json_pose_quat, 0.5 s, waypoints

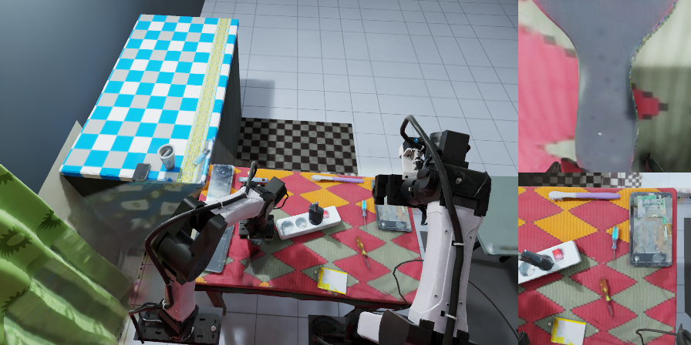R 277 -275 307, 46 0 -89, 0 -100 0, 92. L 264 49 17, -1 1 -100, 7 -100 -1, 50. Camera -104 24 937, 55 3 -83, 7 -100 1
{"right": {"position": [0.277, -0.275, 0.307], "rotation": [0.000, -0.971, 0.002, -0.237], "gripper": 0.092}, "left": {"position": [0.264, 0.049, 0.017], "rotation": [0.004, -0.999, -0.035, 0.006], "gripper": 0.050}}

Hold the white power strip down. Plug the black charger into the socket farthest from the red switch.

{"right": {"position": [0.278, -0.275, 0.308]}, "left": {"position": [0.267, 0.047, 0.088], "rotation": [0.001, -0.999, -0.035, 0.001], "gripper": 0.051}}
